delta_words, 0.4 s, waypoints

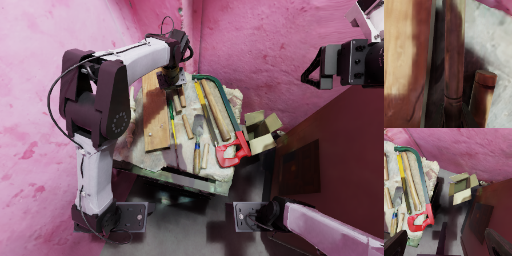R 279 246 222, -3 88 47, 100 2 3, 92. L -77 531 422, -6 96 26, 96 -1 27, 20. Camera 561, 1 91 40, 100 -1 0

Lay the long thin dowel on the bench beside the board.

R right 0 L left 1 down 16 near 6 tipnear 2 ccw 1 close 20
